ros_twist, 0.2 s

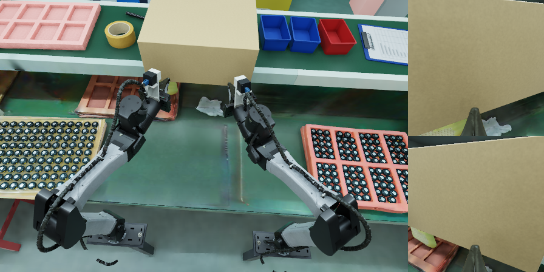R 412 -68 407, 92 38 9, 38 -93 4, 0. L 419 137 403, 93 -36 8, -36 -93 -2, 0. Camera -115 0 977, 51 1 -86, 6 -100 3

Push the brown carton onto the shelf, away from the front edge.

right_twist: {linear: {x: 0.100, y: 0.005, z: -0.008}, angular: {x: -0.01, y: 0.11, z: -0.22}}
right_gripper: {position: 0.000}
left_twist: {linear: {x: 0.099, y: -0.009, z: -0.015}, angular: {x: 0.02, y: 0.12, z: 0.24}}
left_gripper: {position: 0.000}
